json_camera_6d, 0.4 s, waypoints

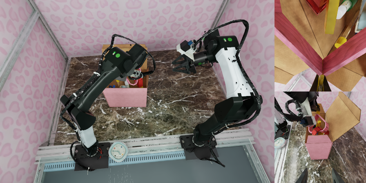R 179 -121 691, -86 20 46, 8 -85 52, 41. L -100 -112 732, -33 -13 93, -24 97 5, 6. Camera 869, -3 -52 -85
{"right": {"position": [0.179, -0.121, 0.691], "rotation": [-0.502, -0.484, -0.717, 0.078, -0.851, 0.519], "gripper": 0.041}, "left": {"position": [-0.100, -0.112, 0.732], "rotation": [0.913, 0.204, 0.354, -0.237, 0.970, 0.051], "gripper": 0.006}}

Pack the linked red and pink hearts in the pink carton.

{"right": {"position": [0.177, -0.122, 0.687], "rotation": [-0.487, -0.480, -0.730, 0.069, -0.854, 0.515], "gripper": 0.042}, "left": {"position": [-0.097, -0.093, 0.748], "rotation": [0.929, 0.100, 0.357, -0.122, 0.992, 0.039], "gripper": 0.000}}
